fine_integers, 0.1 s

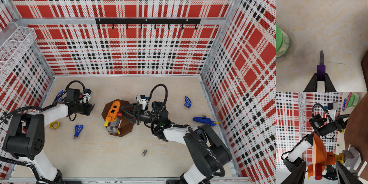R 300 1 215, 27 96 -1, 5 -3 -100, 53. L 425 220 54, 52 -29 -80, -35 -93 10, 12. Camera -124 -61 876, 64 -1 -77, -1 -100 1
30035,63,21471,-15811,1728,-2560,5255,42493,21986,5427,27642,-4635,8747,1223

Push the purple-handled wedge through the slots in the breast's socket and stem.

30034,62,21487,-15828,1744,-2541,5224,36314,18923,11711,24726,-2619,6817,0
